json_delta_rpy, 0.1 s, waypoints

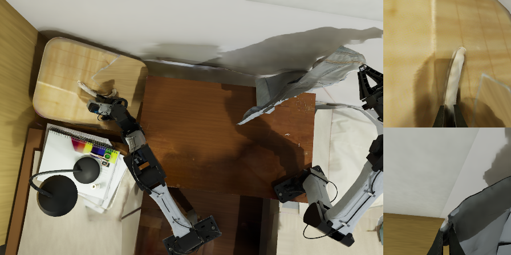R 256 -352 515, 100 6 -3, -2 -16 -99, 9. L 662 338 -20, 88 41 -23, 47 -77 43, 13. Camera 208 132 1248, 14 -7 -99, -43 -90 0

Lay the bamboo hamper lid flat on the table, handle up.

{"right": {"position": {"x": 0.0, "y": 0.2, "z": -0.1}, "rotation": {"roll": -0.2, "pitch": 0.1, "yaw": 0.0}, "grip": 0.00}, "left": {"position": {"x": -1.1, "y": 4.6, "z": 72.3}, "rotation": {"roll": 4.7, "pitch": -4.1, "yaw": -0.7}, "grip": 0.00}}
